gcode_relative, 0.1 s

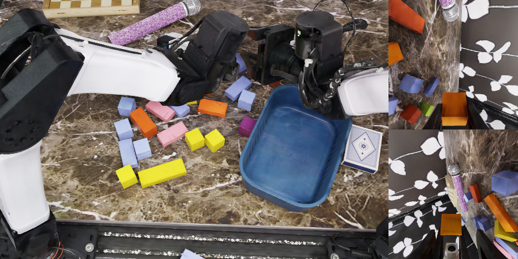R 386 -60 129, 72 59 -36, -44 -1 -90, 51. L 395 -14 131, 88 -20 -43, 44 -1 90, 29. Camera -147 20 702, 50 3 -87, 5 -100 0

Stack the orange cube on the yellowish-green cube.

T1 G91 G1 X1.0 Y1.2 Z-0.9 A0.0 B0.0 C0.0 S51.5
T2 G91 G1 X0.0 Y0.0 Z0.0 A0.0 B0.0 C0.0 S16.9
